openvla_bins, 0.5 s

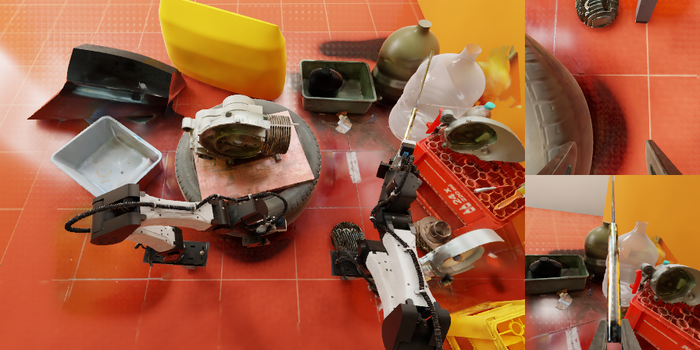R 417 -67 829, 42 -78 46, 89 27 -36, 12. L 12 193 916, 55 38 75, 2 89 -46, 56. Camera 1176, 0 -46 -89

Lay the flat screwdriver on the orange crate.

180 135 156 124 134 198 0 128 128 128 128 128 128 151
